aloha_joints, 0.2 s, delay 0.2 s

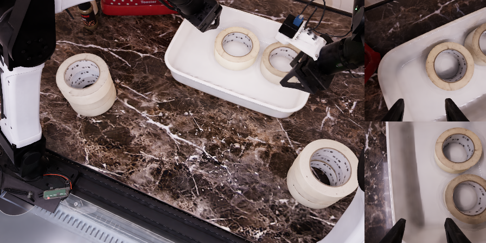R joints 15 112 93 -61 -33 -69, 388 -145 126, 5 56 -83, 99 -14 -3, 50. L joints -26 115 95 -38 2 0, 462 83 125, 47 -25 -85, -43 -90 2, 50. Camera -86 -96 717, 41 18 -89, 40 -92 0
[-0.454, 2.005, 1.663, -0.664, 0.026, -0.003, 0.56, 0.269, 1.954, 1.620, -1.059, -0.570, -1.202, 0.56]

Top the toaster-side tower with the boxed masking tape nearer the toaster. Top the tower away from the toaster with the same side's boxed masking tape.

[-0.493, 2.206, 1.946, -0.784, -0.029, -0.041, 0.57, 0.301, 2.120, 1.835, -1.113, -0.520, -1.192, 0.57]
